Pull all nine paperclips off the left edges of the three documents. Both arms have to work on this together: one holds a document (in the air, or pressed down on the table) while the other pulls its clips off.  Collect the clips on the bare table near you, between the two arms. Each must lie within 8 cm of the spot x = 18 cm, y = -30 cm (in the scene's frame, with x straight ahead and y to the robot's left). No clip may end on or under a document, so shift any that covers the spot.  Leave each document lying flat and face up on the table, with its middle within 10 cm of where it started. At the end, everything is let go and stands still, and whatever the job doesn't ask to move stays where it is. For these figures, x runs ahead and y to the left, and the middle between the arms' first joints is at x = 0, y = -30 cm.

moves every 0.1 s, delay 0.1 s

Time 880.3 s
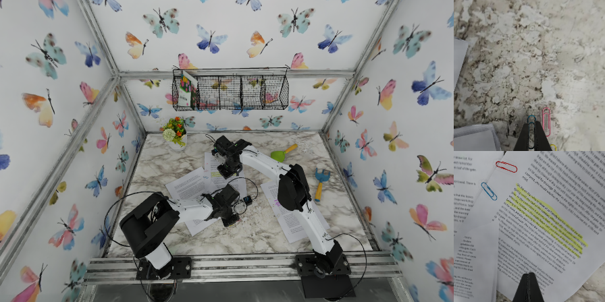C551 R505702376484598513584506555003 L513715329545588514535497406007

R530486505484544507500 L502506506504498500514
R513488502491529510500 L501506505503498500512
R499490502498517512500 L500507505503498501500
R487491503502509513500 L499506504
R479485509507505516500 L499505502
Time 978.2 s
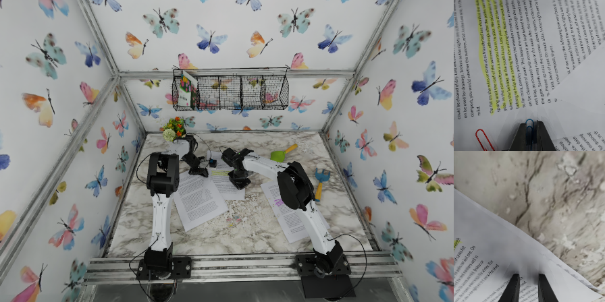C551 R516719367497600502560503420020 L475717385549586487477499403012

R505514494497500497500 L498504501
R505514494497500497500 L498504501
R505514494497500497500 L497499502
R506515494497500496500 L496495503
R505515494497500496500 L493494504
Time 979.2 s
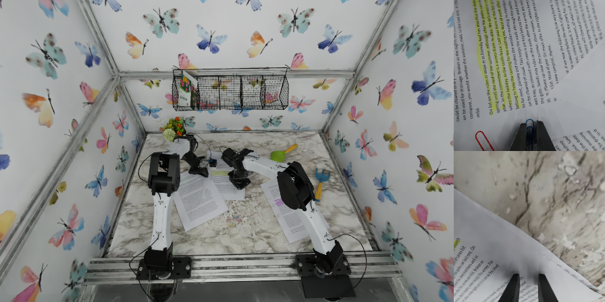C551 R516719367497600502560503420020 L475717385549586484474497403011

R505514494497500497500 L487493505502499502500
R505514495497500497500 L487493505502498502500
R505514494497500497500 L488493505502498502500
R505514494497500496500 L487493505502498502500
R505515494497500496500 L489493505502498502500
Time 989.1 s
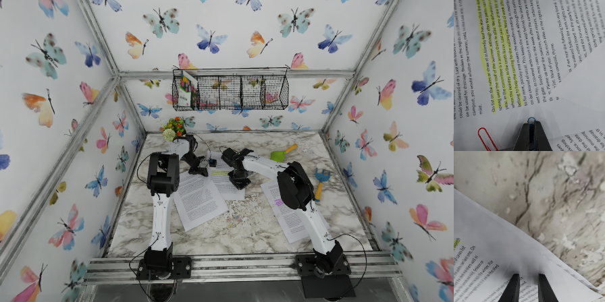C551 R516719367498600502560503420020 L475717385549586487476498403007

R505514494497500497500 L489493505
R505514495497500497500 L486493505
R505514494497500497500 L488493505
R505514494497500497500 L488493505
R505514494497500497500 L488493505
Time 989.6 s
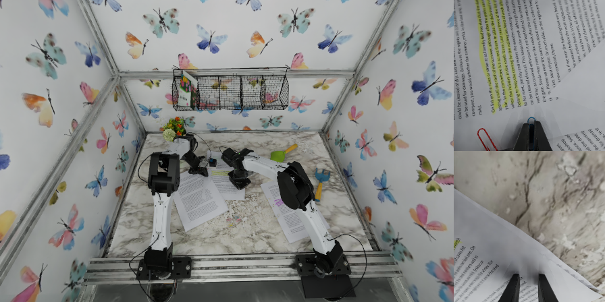C551 R516719367498600502560503420020 L475717385549586485476497403007

R505514495497500497500 L488493505
R505514495497500497500 L488493505
R505514495497500497500 L489493505
R505514494497500497500 L489493505
R505514494497500497500 L489494504
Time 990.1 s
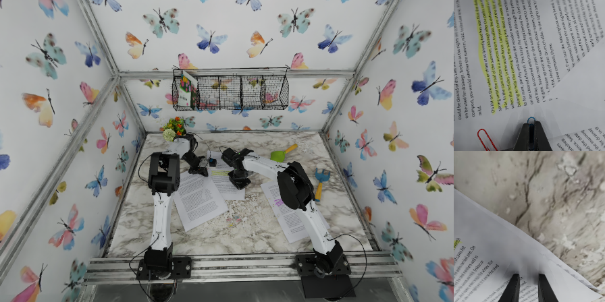C551 R516719367498600502560503420020 L475717385549586484474497403007

R505514494497500497500 L490494504
R506515494497500497500 L490494505
R506515494497500497500 L490494505
R506514494497500497500 L491494505
R505514494497500496500 L491494505502498502500
R505515494497500496500 L491494505502498502500
R506515494497500496500 L491494505502498502500
R506515494497500496500 L491494505502498502500
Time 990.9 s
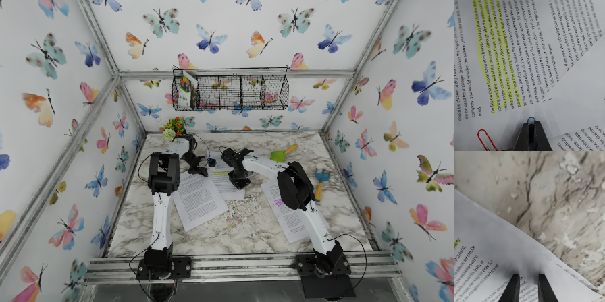C551 R515719367497600502560504420020 L475717385549585484474497404007

R507515494497500496500 L492494505502498502500
R507515494497500496500 L492494505502498502500
R507515494497500496500 L492494505502498502500
R507515494497500496500 L492494505502498502500
R507515494497500496500 L492494505502498502500
R507515494497500496500 L493494505502498502500
R507515494497500496500 L493494506502498502500
R507515494497500496500 L490495505502498502500
R507515494497500496500 L487495505502498502500
R507515494497500496500 L485495506503498502500
R507515493497500496500 L484495507503499502500
R508515492496500496500 L486495507503499502500
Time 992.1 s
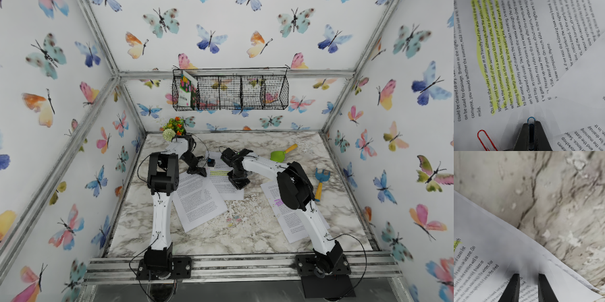C551 R514719367496600504561505421020 L473717385549585483474496403007

R510515492496500495500 L489495507503499502500
R512515491495501494500 L490495508503499502500
R513515491495501494500 L491495508503499502500
R513515490495501494500 L491495508503499502500
R514515490495501493500 L491495508504499502500
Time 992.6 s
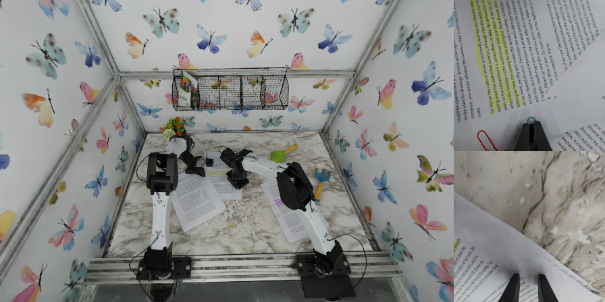C551 R513719368494600504561507421020 L471717385549585482474495404007

R514515490495501493500 L490495508504499502500
R515515490495501493500 L490495508504499502500
R515515490495501493500 L490495508504498502500
R515515490494501493500 L490495508504498502500
R515515489494501493500 L491495508504498502500
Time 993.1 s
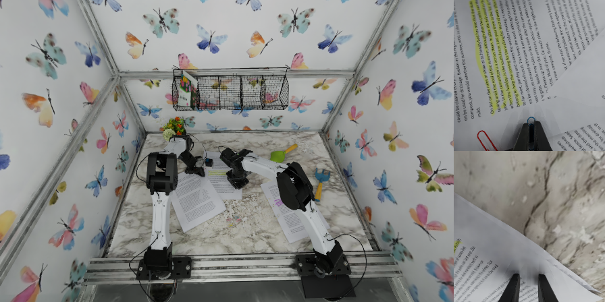C551 R512719368494600505561508421020 L471717385550585483474496404007

R516515489494501493500 L491495508503498502500
R516515489494501493500 L492495508503498502500
R517515489494501492500 L492495508504499502500
R517515489494501492500 L493495508504499502500
R517515489494501492500 L493495508504499502500
R517515489494501492500 L493495508504499502500
R517515489494501492500 L493495508504498502500
R517515489494501492500 L493495508504498502500
R517515489494501492500 L493495508504498502500
R517515489494501492500 L493495508504498502500
R517515488494501492500 L493495508504498502500
R517515489494501492500 L493495508504498502500
R507503496496501494500 L497495508504498502500
R498489503499501496500 L501495508504498502500
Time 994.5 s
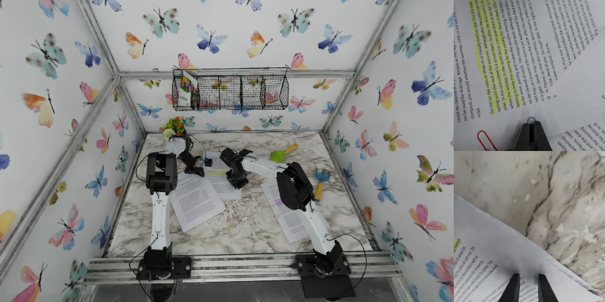C551 R512719368493600504561508421020 L470717385550585482474495404007

R496477504501501498500 L505495508504498502500
R497466505505501501500 L510495508504499502500
R497453506510501506500 L516495507503499501500
R493440510515501512500 L520495506503499501500
R494425515522501518500 L525495505
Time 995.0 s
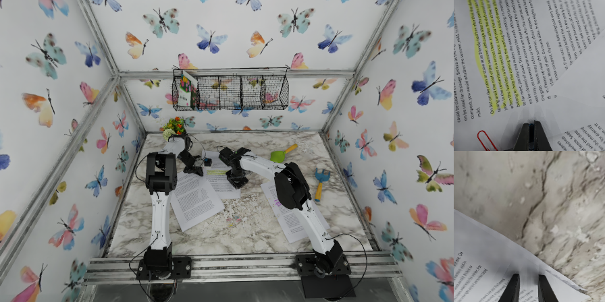C551 R514718366498600501561502421020 L468717386547587484475496403007

R492411523528501523500 L530495504
R494407531532500526540 L532495504503500498500
R498411537533499526540 L535495504503500497500
R505425541533494523540 L536495503503500496500
R509435541534489520535 L538496503503501496500
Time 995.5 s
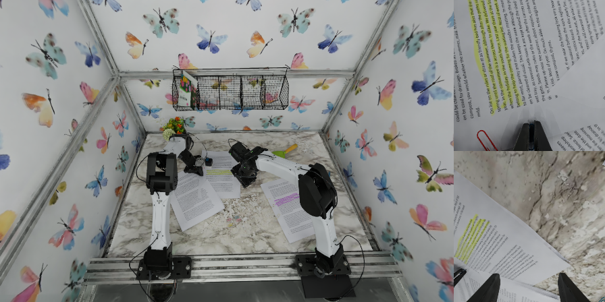C551 R519701369481596522559529424069 L469717386544588484477494403007

R510441540534484519525 L537496503503501495500
R508440539535481520509 L537496503503501495500
R506439541537480521500 L536496503503501494500
R506439542538479522500 L535496502503502494500
R503445541538478522500 L535495502503502494500
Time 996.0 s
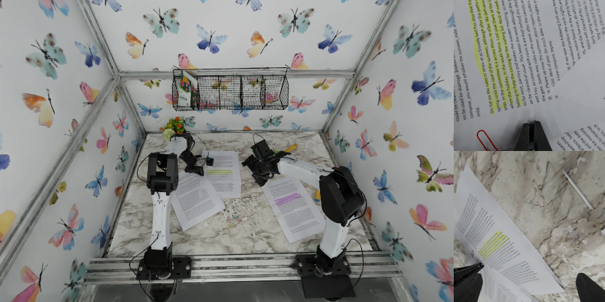C551 R531700377464586537564551442094 L469717386543589484478494403007

R501450540538477522500 L534496502503502494500
R496456536538476522500 L531496501502502494500
R491460534539476522500 L523496498500501494500
R486464531538476522500 L513496496499500494500
R485471528536477521500 L507497495497499495500
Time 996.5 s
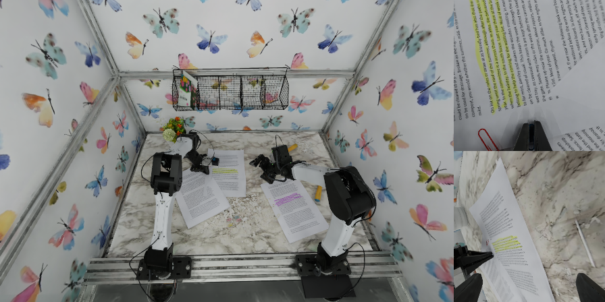C551 R538705385441567545561573469094 L477717389545589488475499403007

R484464523531482517500 L503496495497499497500
R484453520527487513500 L502496496498500498500
R485447517523491509500 L501497496
R486451514519493508500 L500497496
R488455513517495507500 L500498496
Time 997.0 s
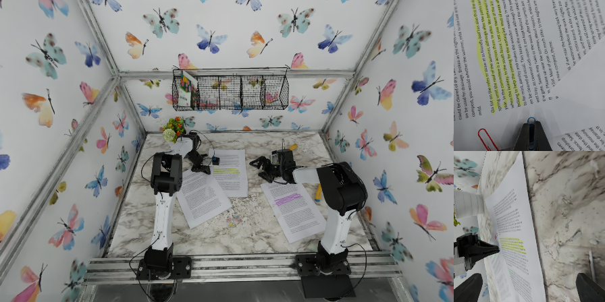C551 R537707388430555545555582485094 L478717388547587487476499403007

R489457513516496506500 L499498497
R491460512515497505500 L500498498
R493464511512498504500 L500498498
R495469509510499503500 L500499499
R497480506507499502500
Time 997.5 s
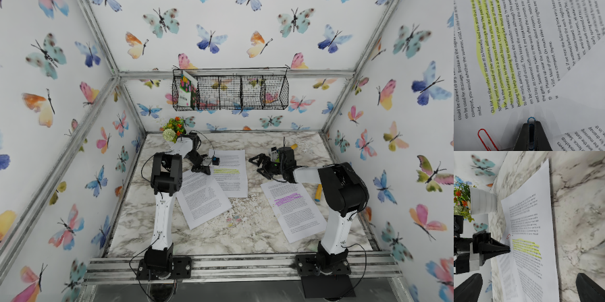C551 R535698390426546549551586496094 L478716387547587486476498403007

R499493502
R500503500
R501505499
R501505499
R501505499
R501505499
R501505499
R501505499 L500498501
R501505499 L500498501
R501505499
R501504499
R501504500
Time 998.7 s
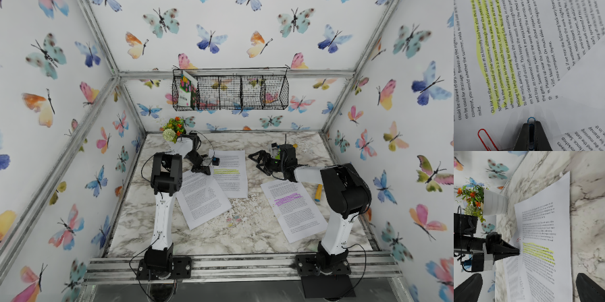C551 R534695391425544550550586500094 L478717387547587486476497403007

R500504500
R500503500
R500503500
R499505501 L500496501
R497508501 L500495501502500501500
R495510501 L500492501504500502500
R494509502 L500488501505499502500
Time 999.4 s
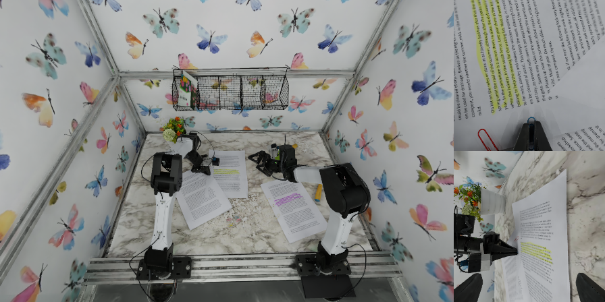C551 R534698391425545549551586498094 L478716387547587485476497403007

R494507503501501500500 L501485502507499503500
R494506504 L501485504509499505500
R494506505 L500486505509499506500
R494506505501502501500 L498488505509499507500
R494506505501502502500 L497489505508498507500
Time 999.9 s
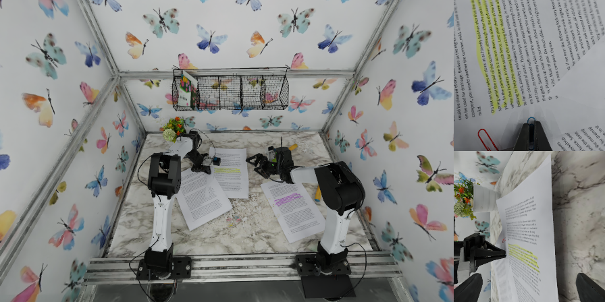C551 R531702390426547547552585498094 L479710385546589491474504404007

R494505506502503502500 L497490505508498507500
R494504506502502502500 L497490505508498507500
R494504505502502502500 L498490505508498506500
R495504505501502502500 L497491505508497506500
R495503505502502502500 L497492506507497505500
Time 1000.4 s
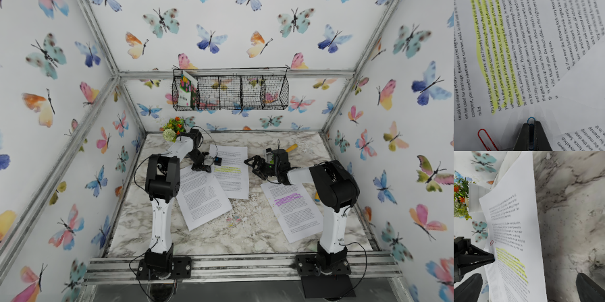C551 R529706390426547548552585497094 L480706384542591496473508404007

R497501505502502501500 L497495507506497505500
R498498505502502501500 L497498508505497504500
R499496505502502501500 L497501507504497504500
R499496505502502502500 L497501506503498503500
R499496504 L497500506503498503500
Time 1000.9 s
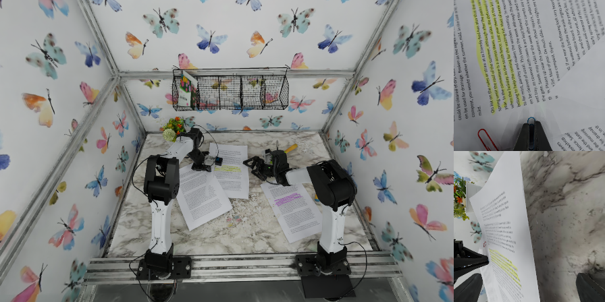C551 R529707391426547548552585497094 L480705384540592499474510404007

R499496504 L497499506503498503500
R499497503 L498499506503498502500
L499499504502498502500
L499500502
hold
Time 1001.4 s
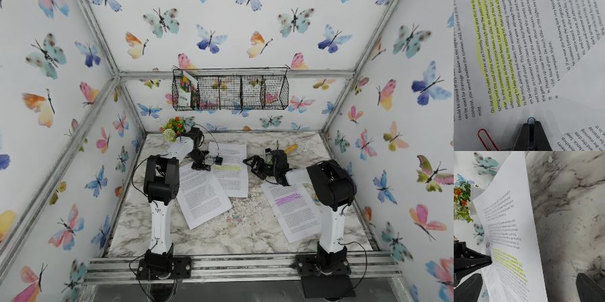C551 R528706392426545550550586498094 L479704386537593502475512404007

hold
hold
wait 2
R493501499
R487501499
R480501499
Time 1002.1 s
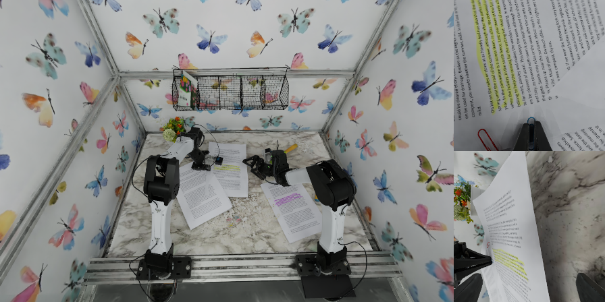C551 R527706391426545550551586498094 L479704386537593502476512404007

R478498502
R478496504
R479496505
R481497504 L500501500499501498500
R482498504 L500503501498501497500
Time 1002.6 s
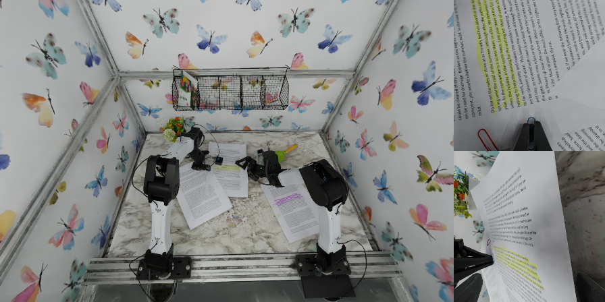C551 R517707390425545548551586499094 L479704386537593502476512404007

R490497504 L500505501497501495500
R496497505 L501508501496501494500
R499496504 L501511501494502492500
R500496504 L501515502493502491500
R500496503 L501518502492502491500
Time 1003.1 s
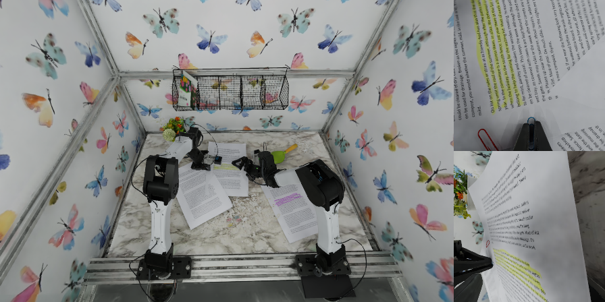C551 R514707390426545549551586498094 L479704387542591501476512404007

R500496503 L501520500491502491500
R500497503 L502518499492502491500
R500497502 L502517499492502491500
R500498501 L502515499493502491500
L502515499493502492500
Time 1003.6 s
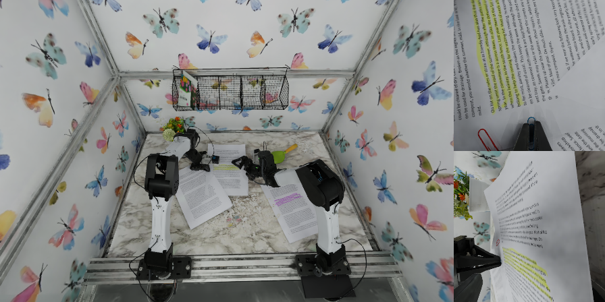C551 R514706391426545550551586498094 L478708387548587495477508403007

L502513498494502493500
L502512498494502494500
L502511498495502495500
L502510498496501496500
L502510498496501497516
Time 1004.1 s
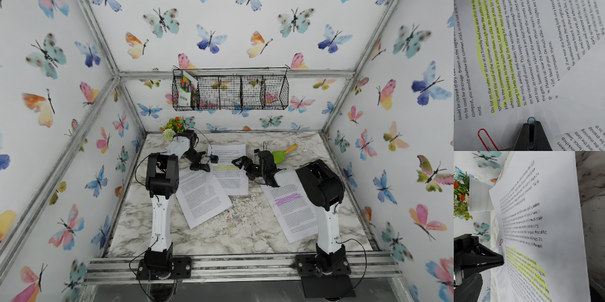C551 R514706391426545550551586498094 L478709388552585493476507403007

L501511497496501497516
L501510498496501498510
L500507498
hold
hold
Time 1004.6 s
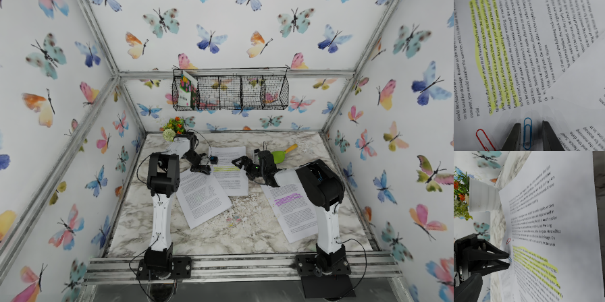C551 R514706391426545550551586498094 L478712387554584489475503403022

L500498501
hold
hold
hold
hold
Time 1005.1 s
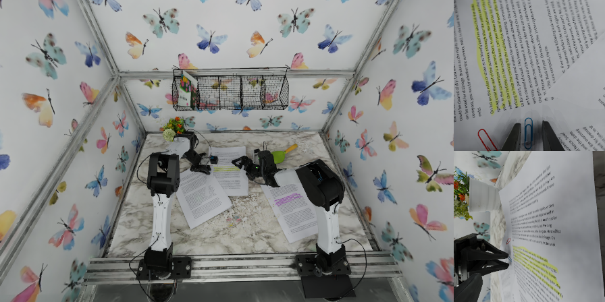C551 R514706391426545550551586498094 L479712387554584489475504403022

L495495498501499506514
L490490497501498512514
L482490494502497518508
L476489491503496522500
L473488490504495524500
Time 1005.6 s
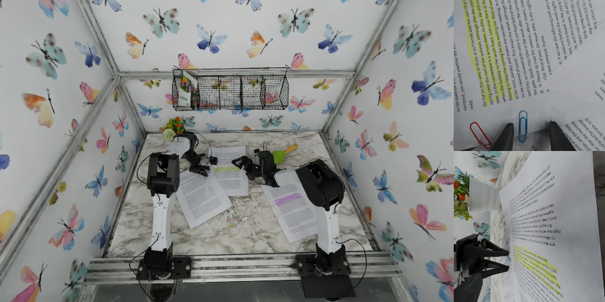C551 R514706391426545550551586498094 L475713386545589489476500403036

L473491488504495525500
L479498492503496519500
L484504496503497513500
L489506500504497508500
L492506502504498506500
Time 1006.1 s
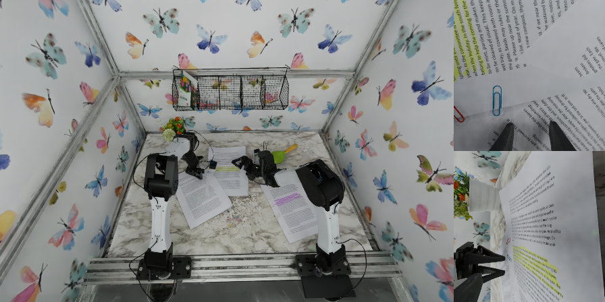C551 R514706391426545550551586498094 L469714381529595489479495402036

L494505502505498505500
L494505502505498504500
L493508501504498504500
L493511500503498505500
L494511500502499505500
